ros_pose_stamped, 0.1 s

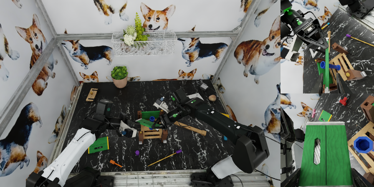R 230 -27 203, -14 80 -59, 57 -42 -71, 86. L 208 77 244, 9 -90 -43, -68 26 -68, 23. Camera -130 61 891, 64 -1 -76, -3 -100 -1
right_pose: {position: {x: 0.2302, y: -0.0272, z: 0.2027}, orientation: {x: -0.838, y: -0.301, z: -0.077, w: 0.448}}
right_gripper: {position: 0.0858}
left_pose: {position: {x: 0.2081, y: 0.0770, z: 0.2436}, orientation: {x: 0.335, y: -0.776, z: 0.509, w: 0.161}}
left_gripper: {position: 0.0229}

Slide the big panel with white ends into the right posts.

right_pose: {position: {x: 0.2201, y: -0.0279, z: 0.2051}, orientation: {x: -0.833, y: -0.299, z: -0.066, w: 0.461}}
right_gripper: {position: 0.0444}
left_pose: {position: {x: 0.2084, y: 0.0771, z: 0.2433}, orientation: {x: 0.335, y: -0.776, z: 0.509, w: 0.161}}
